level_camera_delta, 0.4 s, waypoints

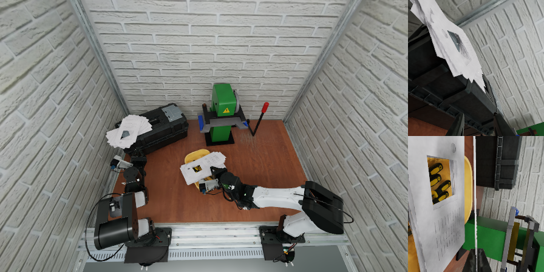R 63 751 380, -46 37 80, -18 -93 32, 2. L -316 710 451, -25 -1 97, 44 -89 11, 30. Camera 900, 2 79 62, 100 -3 0

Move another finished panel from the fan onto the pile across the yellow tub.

R501500500500501500499 L494504504499498500499
